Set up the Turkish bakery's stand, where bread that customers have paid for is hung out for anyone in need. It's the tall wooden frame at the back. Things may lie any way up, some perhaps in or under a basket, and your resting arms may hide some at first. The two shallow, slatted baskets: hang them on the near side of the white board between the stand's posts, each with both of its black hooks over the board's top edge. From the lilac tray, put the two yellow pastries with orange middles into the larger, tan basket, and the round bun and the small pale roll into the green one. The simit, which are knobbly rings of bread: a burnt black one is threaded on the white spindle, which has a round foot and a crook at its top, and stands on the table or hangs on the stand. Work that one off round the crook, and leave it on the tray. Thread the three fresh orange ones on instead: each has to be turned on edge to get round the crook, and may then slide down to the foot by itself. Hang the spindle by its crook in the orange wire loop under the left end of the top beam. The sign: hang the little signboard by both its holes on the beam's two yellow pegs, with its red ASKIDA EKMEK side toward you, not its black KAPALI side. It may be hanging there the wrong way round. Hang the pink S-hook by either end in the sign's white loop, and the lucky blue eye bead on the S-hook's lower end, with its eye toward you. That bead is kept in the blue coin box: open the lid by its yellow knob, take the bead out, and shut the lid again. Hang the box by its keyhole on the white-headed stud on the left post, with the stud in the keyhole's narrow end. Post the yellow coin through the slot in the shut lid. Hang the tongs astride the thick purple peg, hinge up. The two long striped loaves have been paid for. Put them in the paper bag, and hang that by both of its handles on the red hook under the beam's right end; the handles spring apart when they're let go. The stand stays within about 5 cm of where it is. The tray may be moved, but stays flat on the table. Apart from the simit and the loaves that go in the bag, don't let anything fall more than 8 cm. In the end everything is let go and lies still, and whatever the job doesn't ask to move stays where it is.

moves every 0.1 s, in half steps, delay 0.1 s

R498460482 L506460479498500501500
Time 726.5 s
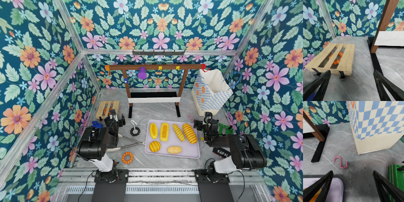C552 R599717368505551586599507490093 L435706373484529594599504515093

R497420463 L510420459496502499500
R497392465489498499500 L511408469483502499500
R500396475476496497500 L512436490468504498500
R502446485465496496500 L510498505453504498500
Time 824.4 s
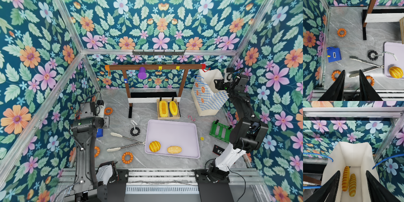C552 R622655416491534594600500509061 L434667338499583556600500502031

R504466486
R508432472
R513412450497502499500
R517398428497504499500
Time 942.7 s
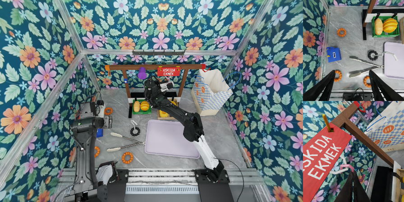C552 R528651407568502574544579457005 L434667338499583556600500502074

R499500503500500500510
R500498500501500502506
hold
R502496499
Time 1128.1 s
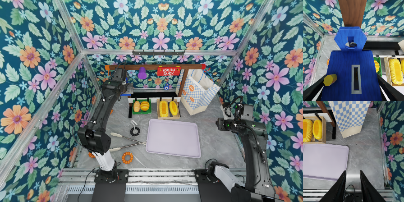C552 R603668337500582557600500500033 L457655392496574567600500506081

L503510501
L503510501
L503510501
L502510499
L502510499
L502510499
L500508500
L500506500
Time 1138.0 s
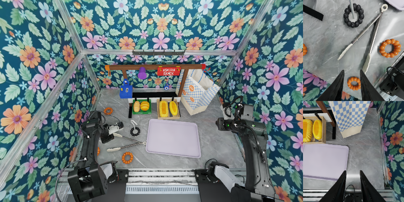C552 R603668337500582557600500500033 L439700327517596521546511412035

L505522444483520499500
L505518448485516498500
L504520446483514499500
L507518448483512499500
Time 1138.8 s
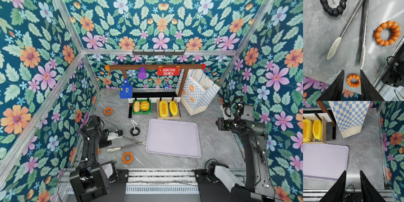C552 R603668337500582557600500500033 L436705321514598514531509405035

L511510455486506494500
L512506458487504493500
L514504464487502492500
L516504465487500492500
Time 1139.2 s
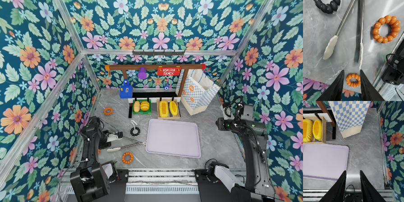C552 R603668337500582557600500500033 L436707319512598512527508404035

L516504465487500492500
L516504465487498492500
L516502470489498491500
L512500477491498492500
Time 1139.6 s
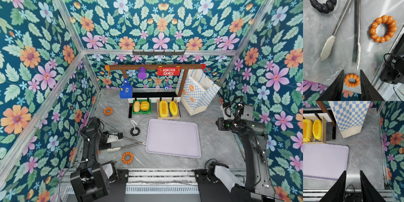C552 R603668337500582557600500500033 L436707317513599509527506404035

L510500486494500494500
L508500493
L506500500
L505500503
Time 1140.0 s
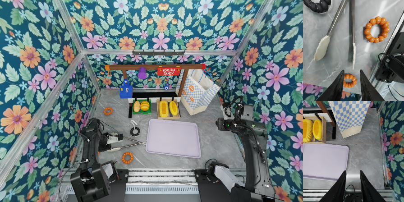C552 R603668337500582557600500500033 L437707314515599506528502404035

L503500503
hold
hold
hold
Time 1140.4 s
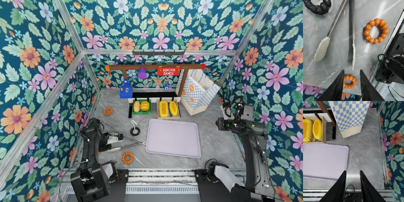C552 R603668337500582557600500500033 L438707314516598506528501404035

hold
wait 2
L503524501
L506546498
L508554498
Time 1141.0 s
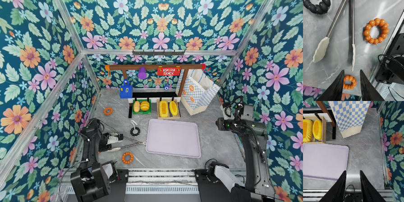C552 R603668337500582557600500500033 L438709314517598505527500404035

L504540505
L500526515508496504500
L499520517508496504500
L500518513505496503500
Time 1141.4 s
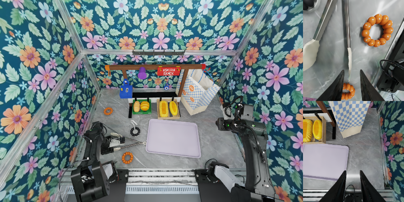C552 R603668337500582557600500500033 L440716313517598504526500403035

L497516511505494503500
L499518509503494503500
L499518509
L500518508
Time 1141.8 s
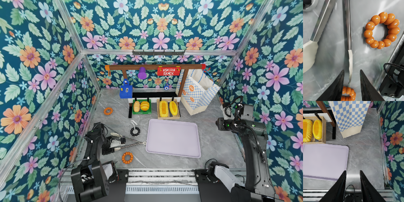C552 R603668337500582557600500500033 L440718313517598505526501403035

L499518509
L498518507
L496518508
L496518508
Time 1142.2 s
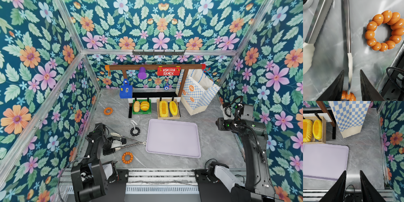C552 R603668337500582557600500500033 L441721313517598505526501403035

L496512508
L496506508
L496502508503496503493
L495502506503496501493
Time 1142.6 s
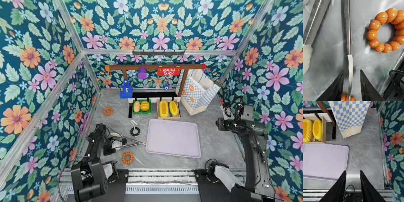C552 R603668337500582557600500500033 L441723314517598506526501404033

L497502503501496502486
L497502503501496502486
L499502503501498502486
L496502501501498502489
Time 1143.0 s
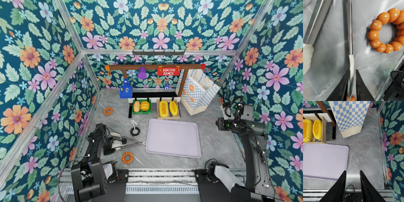C552 R603668337500582557600500500033 L441723314517598507527502404015

L498500501501498502492
L497500499499498503493
L497500499499500503495
L497500499499500503495
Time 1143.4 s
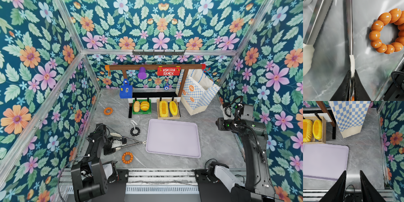C552 R603668337500582557600500500033 L441723314517598507528502404010

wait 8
L496490499
L493482498
L491472499
L492464500
L493460504
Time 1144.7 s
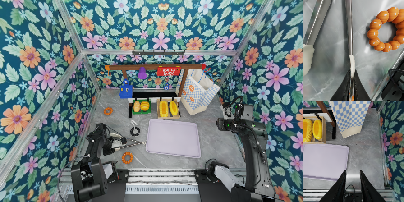C552 R603668337500582557600500500033 L440722313515599505529500404010

L496456508505502496491
L499456509506504494491
L499456509506504494491
L504450507508506493491
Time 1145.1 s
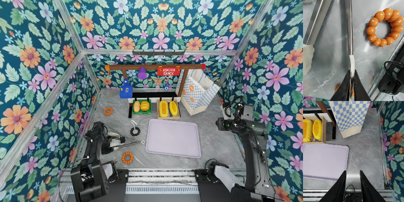C552 R603668337500582557600500500033 L438717313513599504530500404010

L508444506512508492491
L512440511521514493491
L515438514530520495491
L518448517532524496491
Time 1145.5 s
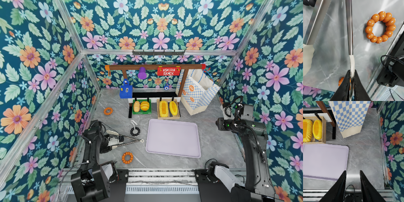C552 R603668337500582557600500500033 L437711313512599508527504404010

L521458521532524496491
L520466525530524495491
L521468527532522494491
L525462532538526494491
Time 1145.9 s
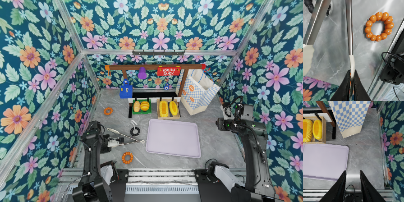C552 R603668337500582557600500500033 L438706314510598517519515403010

L530456537547530496491
L539442544556528491491
L545434551559524488491
L552422559558514478491
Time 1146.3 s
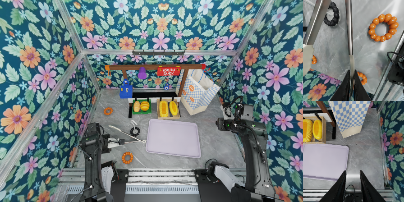C552 R603668337500582557600500500033 L440701316510593534510533406010

L556412566556504470491
L558400570551492463491
L557386574553484460491
L554376577553478456491
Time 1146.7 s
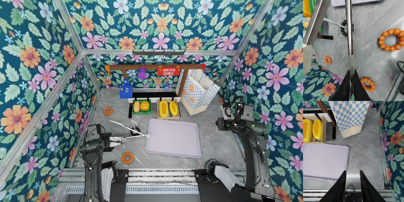C552 R603668337500582557600500500033 L446693321518584551513549414010

L551372576553474454491
L549370575552472452491
L547364575553470454491
L539360576553466456491
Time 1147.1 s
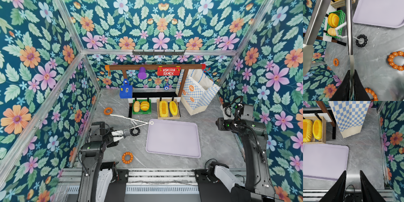C552 R603668337500582557600500500033 L454683328525572565532557424010

L535354577555464455491
L530348576557460455491
L518368564549468464491
L518362564551468463491
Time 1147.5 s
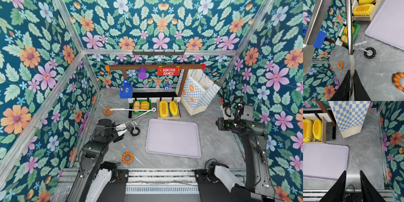C552 R603668337500582557600500500033 L460673334526559576550559437010

L518358564553466460491
L531344566557466455491
L521358554551474461491
L515352554554470458491
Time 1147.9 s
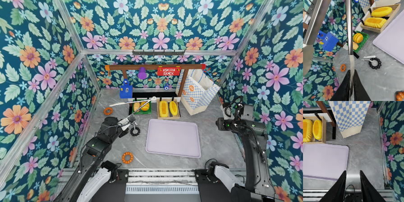C552 R603668337500582557600500500033 L465665340522549585563559450010

L515346554555468455491
L518360543551476461491
L520352544551474457491
L516344545554470452491
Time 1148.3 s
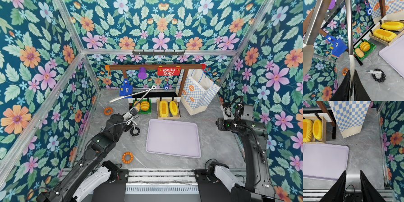C552 R603668337500582557600500500033 L468657346515538591574557464010

L513358536549476457491
L515346535553476454491
L516346537554472452491
L511358528549478455491
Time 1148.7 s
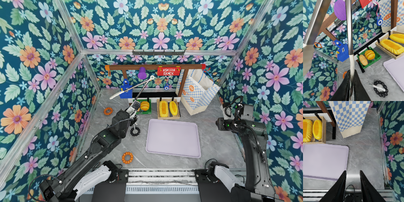C552 R603668337500582557600500500033 L472649352508527596582553479010

L513354529550478453491
L509350529551474448491
L518338536554470445491
L524338536555470441491
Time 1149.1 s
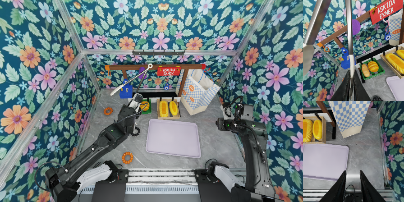C552 R603668337500582557600500500033 L477639358499513599589545495010

L521350540556470438491
L519360540555472436491
L523390547553478435491
L528412550551484436491
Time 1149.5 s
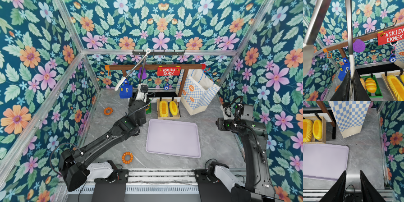C552 R603668337500582557600500500033 L484629367486498599595528514010

L520426536545492444491
L520440536542498447491
L522448535542502447491
L527454540540504448491
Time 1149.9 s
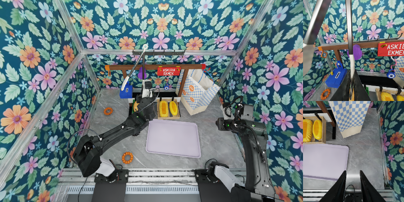C552 R603668337500582557600500500033 L490629375478490597597509523010

L520458531535504458491
L513458527532504463491
L507448521533504464491
L507448521532504467491
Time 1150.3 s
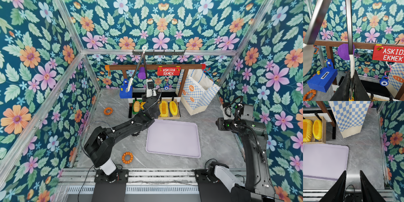C552 R603668337500582557600500500033 L496634381477486596597495523010

L506454519528504470491
L505456515526504475491
L502452512524504476491
L501450510523504478491
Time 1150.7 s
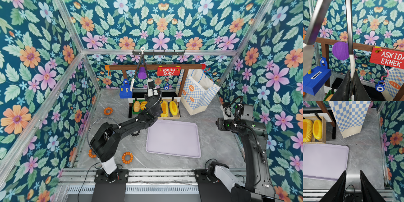C552 R603668337500582557600500500033 L498635385476484596597486522010

L501452510523504480491
L501456510521504481491
L502460512520504483491
L498456507520504485491
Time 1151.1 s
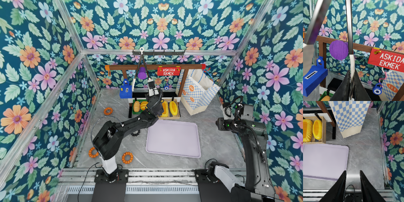C552 R603668337500582557600500500033 L500636386475482595596481521010

L495452504519504486491
L492450500519504488491
L492450500517504488491
L494450500517504488491
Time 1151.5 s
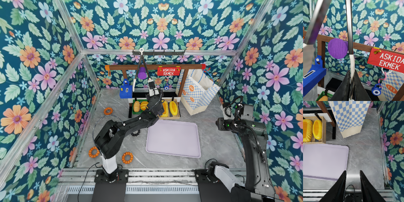C552 R603668337500582557600500500033 L500636387475482595595479521010

L494452500516504491491
L496456499514504491491
L499470498511504494491
L504482499508504500491
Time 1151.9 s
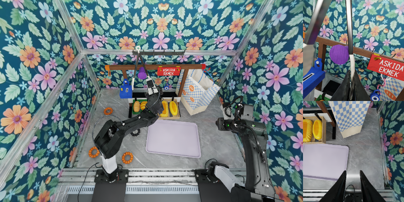C552 R603668337500582557600500500033 L499632387474478594594473520010

L506490498
L504496501
L503502501
L503504501
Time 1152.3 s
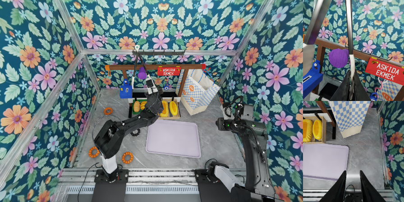C552 R603668337500582557600500500033 L499630387475475594594471518010

L503506501
L501506502
L501506502
L501504502
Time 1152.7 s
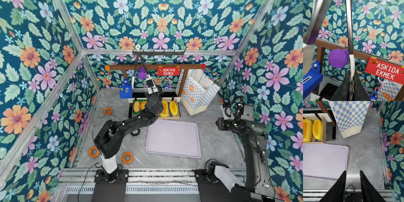C552 R603668337500582557600500500033 L499630387475475594595473518010

L501504502
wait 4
L505504522497502503491
L509508543496504508491
L510508560496506508491
L509510562495506506491
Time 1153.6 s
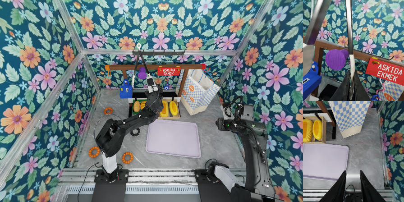C552 R603668337500582557600500500033 L499630391475475594595475518010

L506508559496504501491
L502500554
L499494532503502495491
L495490512506500492491
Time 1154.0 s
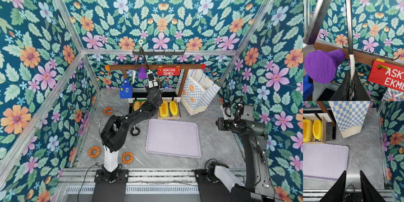C552 R603668337500582557600500500033 L499631401476476594596477519010

L497502499507500489491
L499510496509502489491
L499520496507502489491
L499534498506502492491
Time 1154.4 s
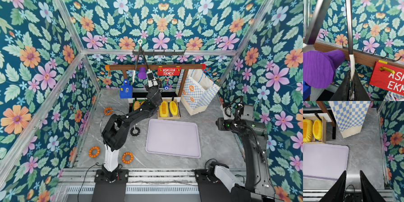C552 R603668337500582557600500500033 L499631402475475594595476518010

L499544498502500493491
L500550500
L498548501
L495546497503500495491
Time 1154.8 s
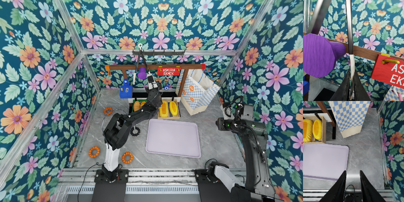C552 R603668337500582557600500500033 L499637402476475594595475518010

L495546497505500494491
L495542497505500494491
L495532497503500495491
L495526497
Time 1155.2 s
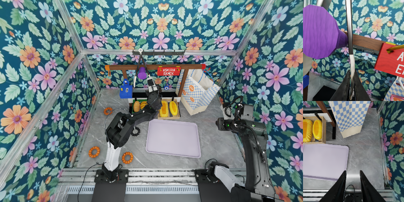C552 R603668337500582557600500500033 L499643403475474593595475518010

L494522495
L495524497499500498491
L497532499
L500532500496500499491
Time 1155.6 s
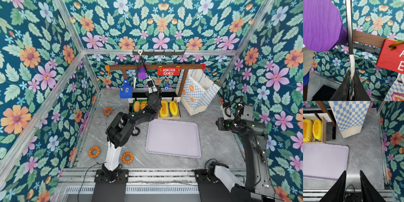C552 R603668337500582557600500500033 L499645403475474593595474518010

L498532501
L497526499
L497522497
L497518497
